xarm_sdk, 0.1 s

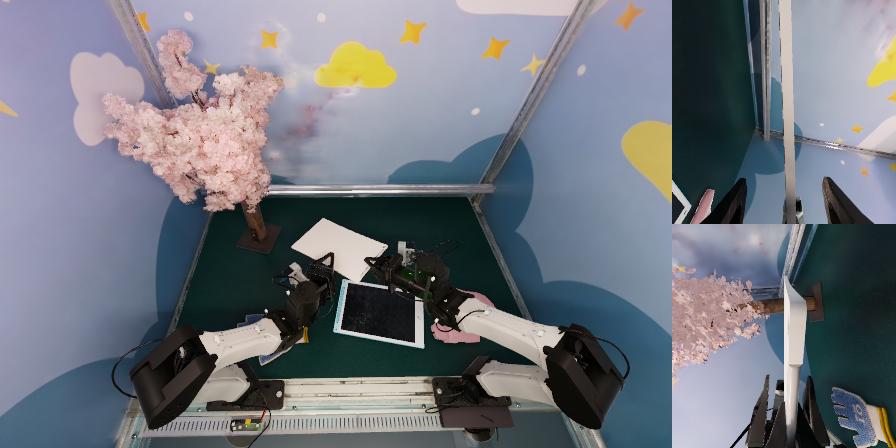R 287 -31 227, 61 76 -22, -16 -15 -98, 5. L 295 75 206, 92 -38 -12, 17 9 98, 56. Camera -128 76 900, 63 -2 -77, -2 -100 1
right.set_servo_cartesian([286.9, -30.8, 226.5, -102.5, 1.7, -38.8])
right.set_gripper_position(41)
left.set_servo_cartesian([295.3, 75.0, 206.0, 97.2, 8.3, 68.5])
left.set_gripper_position(496)

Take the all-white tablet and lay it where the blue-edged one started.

right.set_servo_cartesian([296.6, -49.1, 225.1, -101.9, 1.8, -37.8])
right.set_gripper_position(0)
left.set_servo_cartesian([261.9, 91.5, 214.6, 96.2, 9.5, 68.8])
left.set_gripper_position(535)
